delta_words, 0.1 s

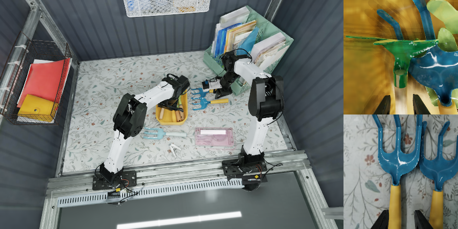R 220 851 557, -28 96 -5, -15 1 99, 30. L -58 888 511, -27 94 22, 94 31 -17, 27. Camera 922, -2 89 46, 100 2 0

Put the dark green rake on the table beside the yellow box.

R right 9 up 58 near 7 tipaway 0 open 1 L left 1 down 12 away 4 tipaway 0 close 1
